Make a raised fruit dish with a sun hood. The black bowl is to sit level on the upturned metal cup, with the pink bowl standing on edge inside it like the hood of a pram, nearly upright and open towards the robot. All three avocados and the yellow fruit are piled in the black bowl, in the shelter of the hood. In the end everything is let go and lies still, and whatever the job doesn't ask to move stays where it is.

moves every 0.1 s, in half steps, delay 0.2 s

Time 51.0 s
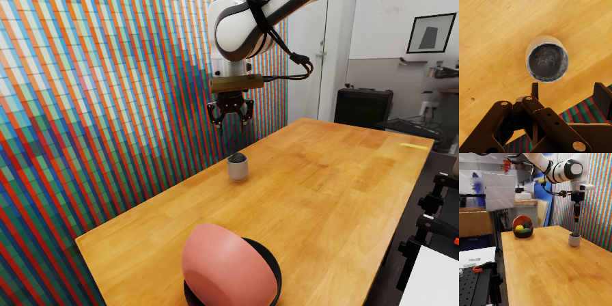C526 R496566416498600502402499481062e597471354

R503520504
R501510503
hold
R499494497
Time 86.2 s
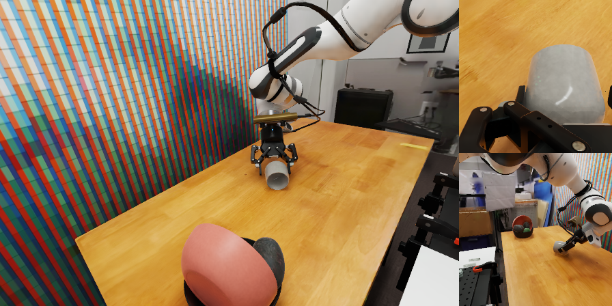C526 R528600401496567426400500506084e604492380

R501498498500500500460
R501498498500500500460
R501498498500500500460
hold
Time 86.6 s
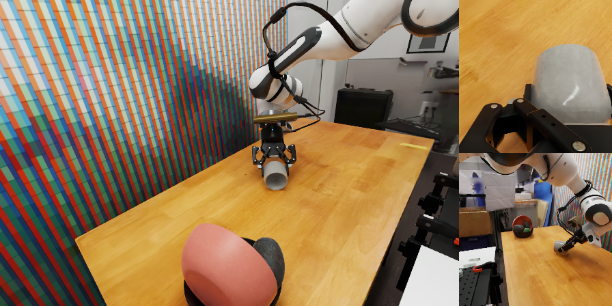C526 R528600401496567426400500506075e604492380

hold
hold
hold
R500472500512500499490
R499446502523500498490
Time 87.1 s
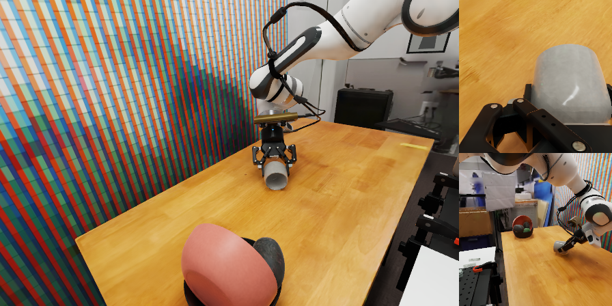C526 R528600401496567426400500506075e604491379

R498436504538500497490
R504436502548498493490
R510452498554498492490
R516470495555500490490
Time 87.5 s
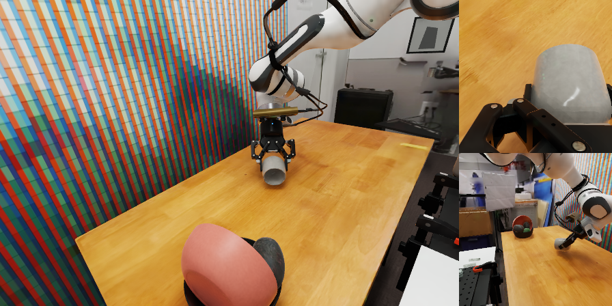C526 R526593402494576435400498506075e604482374

R520486497555502490490
R521496499556502491490
R519500503556502491490
R516500504556502493490
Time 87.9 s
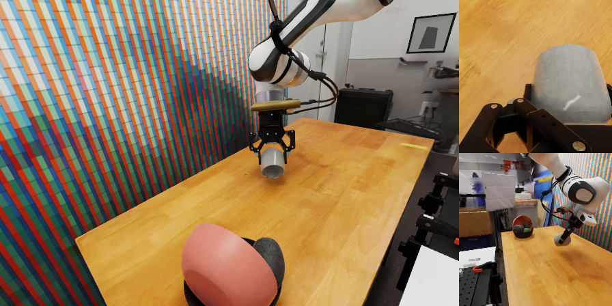C526 R526590402497591458400499506075e605467362

R513500505556502493490
R510500507555500494490
R507502508555500494490
R503504508554500496490
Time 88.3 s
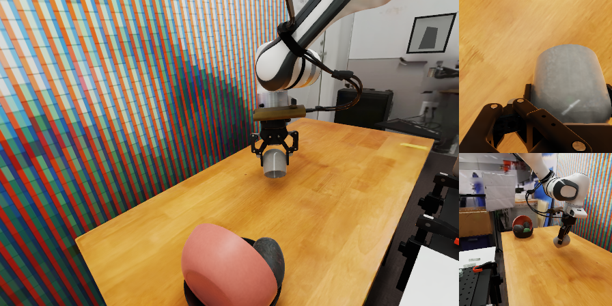C526 R528591403501599484400501506075e605460352

R501506507554500496490
R498506508555500497490
R495508509555500497490
R492510507555500499490
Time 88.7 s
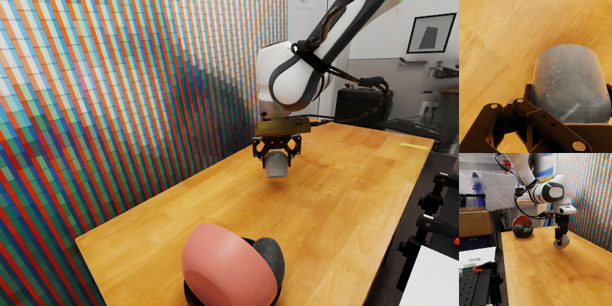C526 R529593404504599510400503506075e604457341

R488514510555498499490
R485520512555498499490
R481526515555498499490
R477528518550496499490
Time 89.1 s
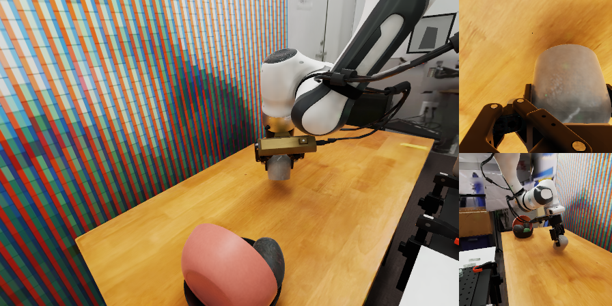C526 R531594403506594535400504508075e600459329

R473526518546496499490
R470524518536494500490
R470520518531494500490
R470518518527494500490
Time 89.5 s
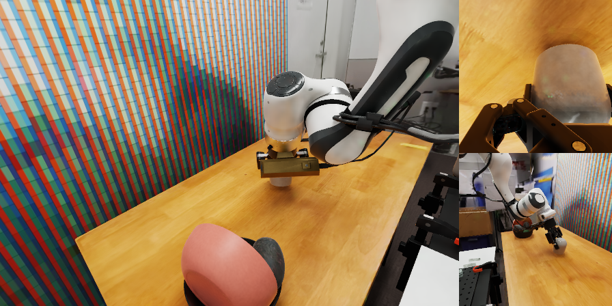C526 R532597403508585552401504509075e595465317

R469514518522494500490
R467508517517492502490
R464504513513492502490
R464502513510492503490
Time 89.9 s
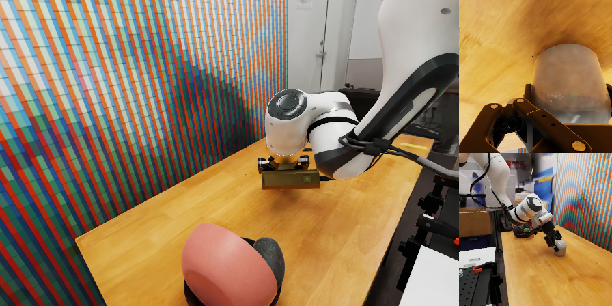C526 R533600404509580559401504510075e593470311

R465502511508494502490
R464502509508494502490
R470502507506494501490
R477504506506496501514
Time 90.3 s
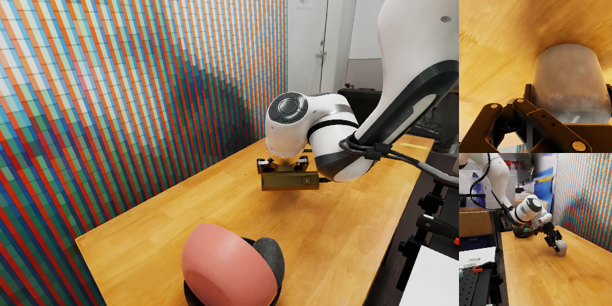C526 R531600405508579561400503508075e592472310

R488502505504498500513
R496502503502500501513
R500500500500500500507
R504500497
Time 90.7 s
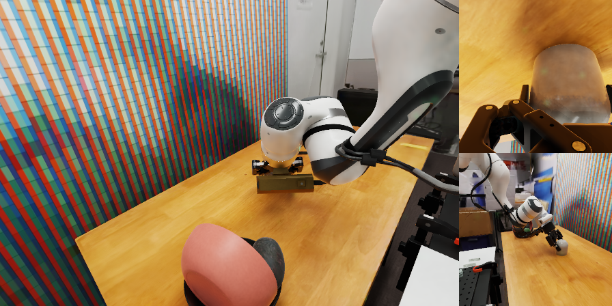C526 R528600406506577563400503507088e591474309

R504500497
R504500497
R504500497
R504500497
R504500497
R504500497
R504500497
R504500497
R504500497
R504500497
R504500497
R504500497
R504498497
R502498496
R502498496
R502498496
R502498496
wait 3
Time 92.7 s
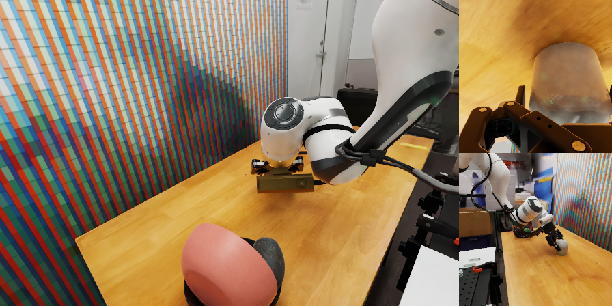C526 R528600406506578563400503507088e591474309

hold
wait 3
R497480487
R496458473
R495430457
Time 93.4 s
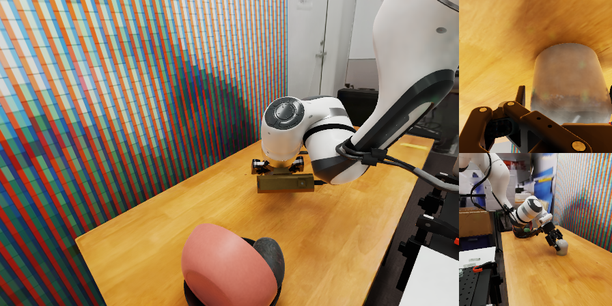C526 R528600405506578563400502507088e592473308

R499406445
R497402436497492496500
R495408430496482495500
R490436436492470494500
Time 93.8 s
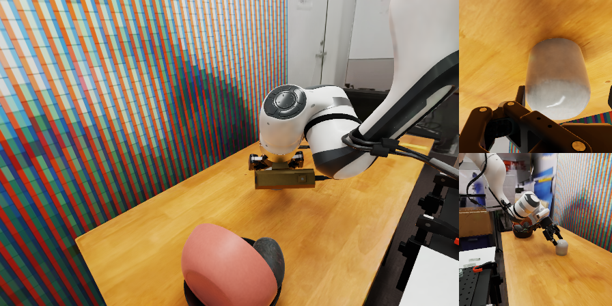C526 R525590398504578563400501505088e597467306

R487460446490460493500
R482480457490454493500
R476490463489450495500
R473494461489450495460
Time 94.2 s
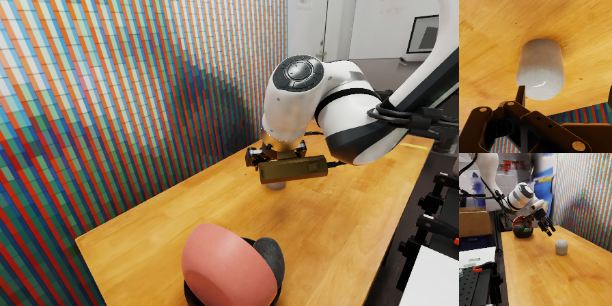C526 R522582388495580559401504486088e603459305

R469496459487448495460
R466496460487448495460
R466494460487448495460
R466492462487448495460
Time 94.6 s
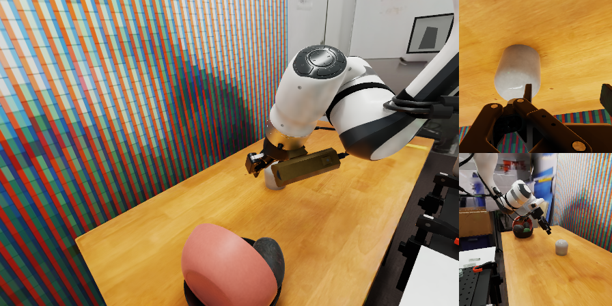C526 R517582381482584552409505460065e606455309

R466492462488448496462
R466492462488448496472
R467494463489448495481
R469494464489448495491
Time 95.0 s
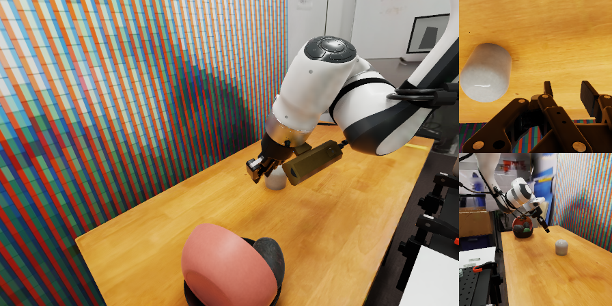C526 R512581374472587540423504437027e608451317

R466494465489448495500
R465496467488448496500
R463498467488450496500
R459502470488450496500
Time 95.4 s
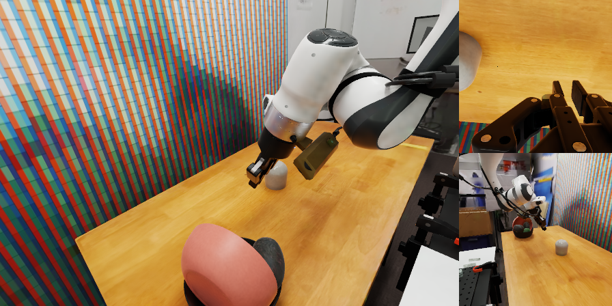C526 R508580366465590525444501417018e610449328

R457506469488450496500
R457510469488452496500
R458514467488452494500
R455520466487452491500
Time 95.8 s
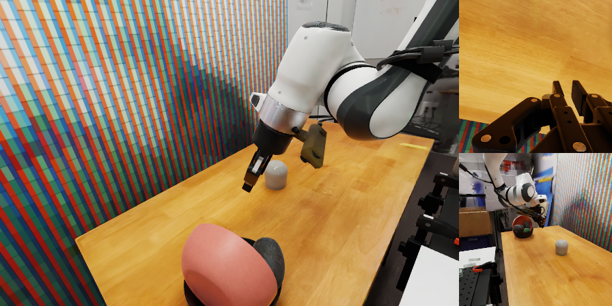C526 R503578360461591510469497405018e613448340

R451526464484452492500
R449528463484452492500
R448528462481452493500
R446528461481452493500
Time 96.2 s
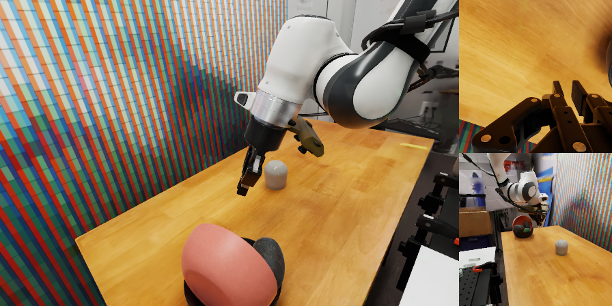C526 R499577353463593496496495400018e614451349

R444526460479452494500
R444524460479454494500
R444524460479454494500
R454524472480470494500
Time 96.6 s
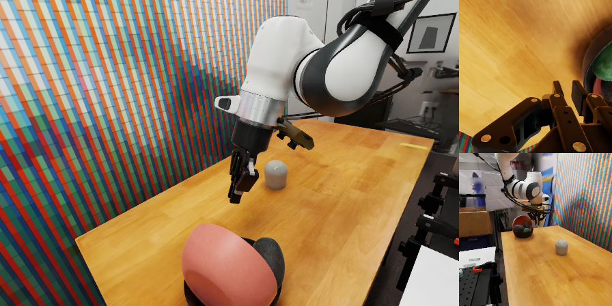C526 R495577346470594483523490403018e612456358

R456524473480472494500
R461524475483472494500
R462522474483472494500
R466520483485482494500
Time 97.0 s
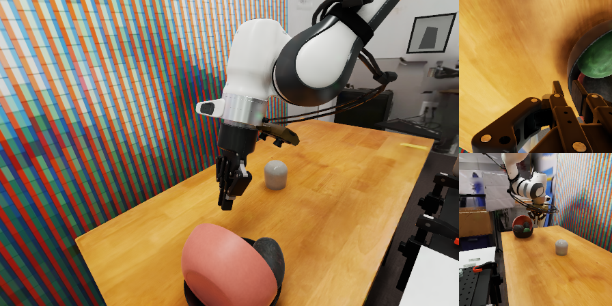C526 R490578342476593474541485410018e609462363

R469520486485486494500
R473522486485488494500
R474522485487486495500
R474522485487486495500
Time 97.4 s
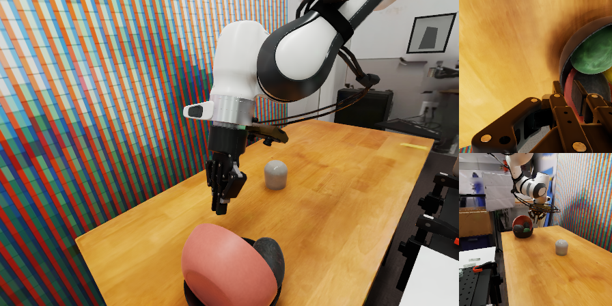C526 R488578339481593468551482416018e607466365

R472522484488486494500
R473522486488488494500
R476522490489494495500
R480524494491498495500
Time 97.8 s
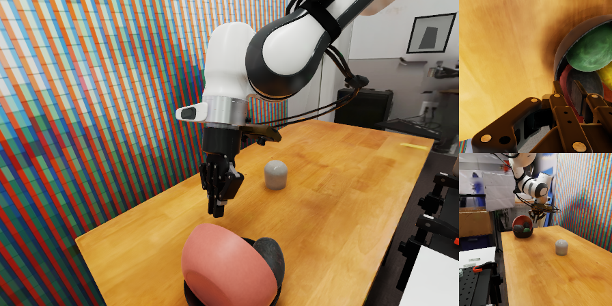C526 R486577337485592464558479421018e605469366

R486524497491500495500
R487522498491502495500
R489522499493504496500
R487518498493504496500
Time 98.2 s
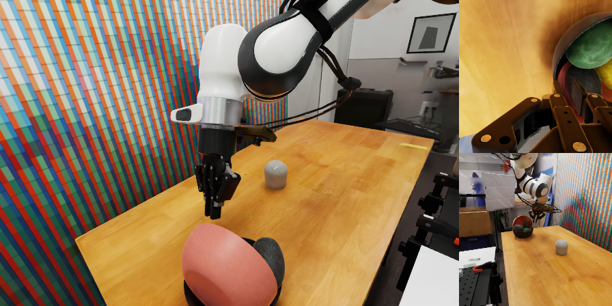C526 R485578336486592463560478423018e604472366

R489512499495502497500
R493506501
R496500503
hold
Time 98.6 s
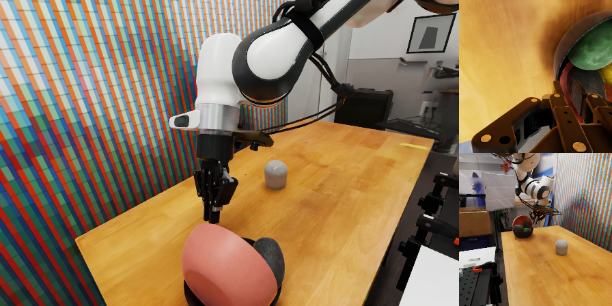C526 R484581336487591460559474423018e602474367

R504496502
R504498502
R505498503
R505498503
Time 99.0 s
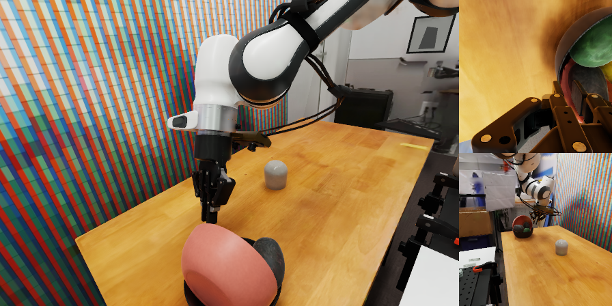C526 R483581336487591460559474423018e602475367

R505498503
R505496503
R505496503
R504496502
R504498500
R505500498
R505502498
R505502498
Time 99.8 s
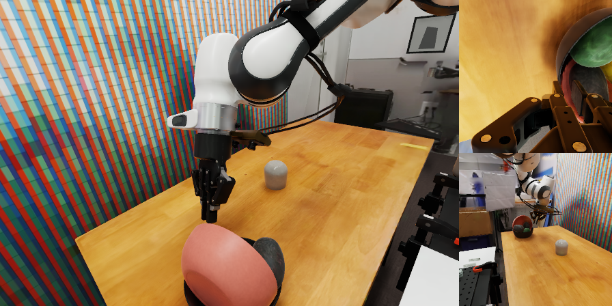C526 R483580336487591460559475423018e602475367

R504502500
hold
hold
hold
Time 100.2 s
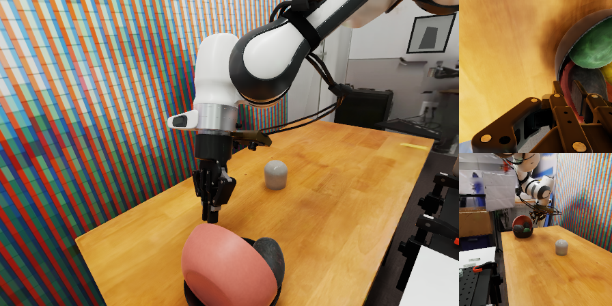C526 R484580336487591460559475423018e602475367

hold
R502528492500510500500
R505552487500518500500
R504562484500520500500
R498562479500516500500
R488552476499512502500
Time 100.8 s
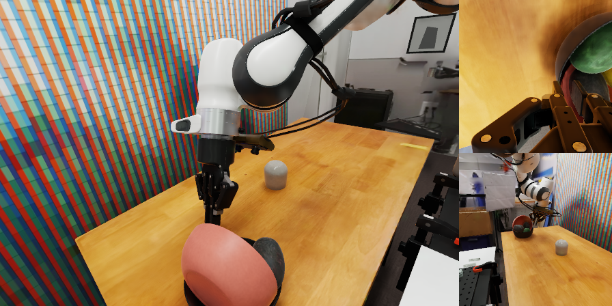C526 R485585336486591461556475421018e602475366

R481544475498510504500
R478540477498508504500
R481532481497506501500
R480530483497506501500
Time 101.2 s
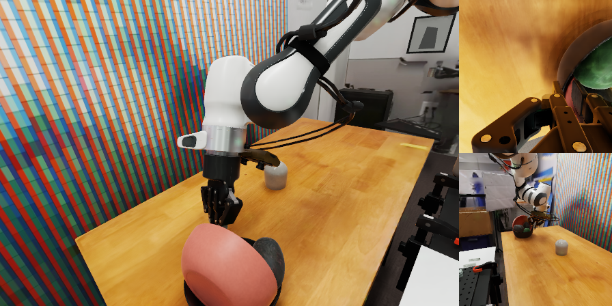C526 R486591333485591462554476419018e600476365

R476528485497506501500
R474528485498506504500
R474530485498506504500
R472530484498506504500
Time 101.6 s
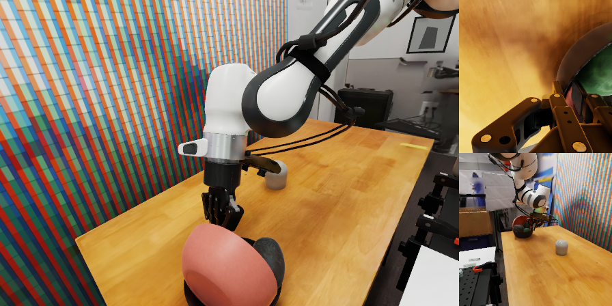C526 R486594332486592462554475419018e599477365

R473526486497506501500
R474522489497506501500
R473518491497506501500
R475516492497506501500
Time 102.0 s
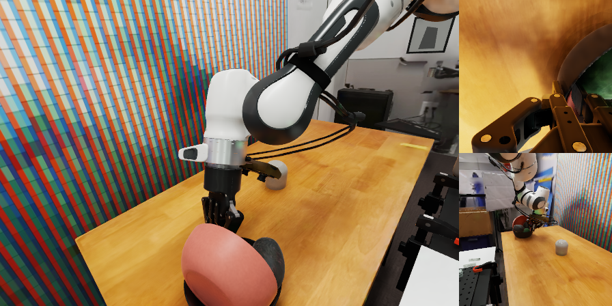C526 R486596331485591462553475419018e598478364

R475514492499506502500
R475514492
R477514493
R484512496
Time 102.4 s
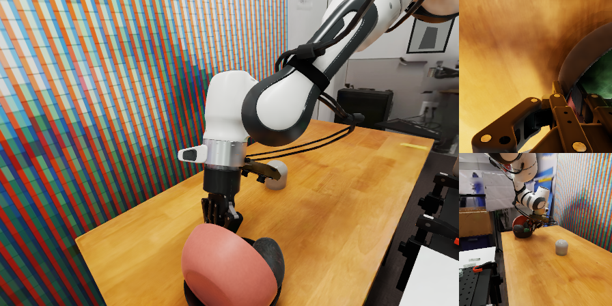C526 R485596331485591462552475418018e598479364

R488508501
R495502504
R498498504
R502494501
